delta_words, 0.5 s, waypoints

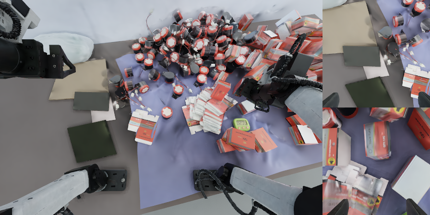R 359 447 267, 18 86 49, 84 12 -53, 69. L -277 244 220, 0 87 50, 100 0 0, 94. Camera 561, 0 91 41, 100 0 0

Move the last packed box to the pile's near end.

R right 22 down 4 away 34 tipaway 4 ccw 4 tipright 10 close 1 L right 0
